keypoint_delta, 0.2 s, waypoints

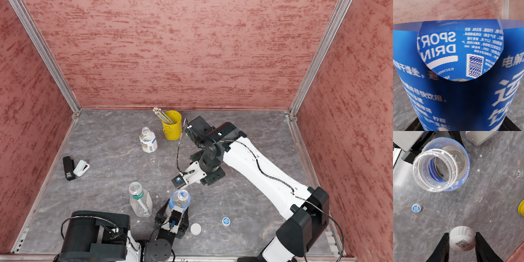R 20 663 352, -21 97 8, -55 -19 82, 29. L -61 784 301, 28 7 96, 93 24 -28, 62. Camera 886, 1 77 63, 100 -1 0

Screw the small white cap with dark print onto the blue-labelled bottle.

R488460459488495537508503475 L499505498462492512538508489
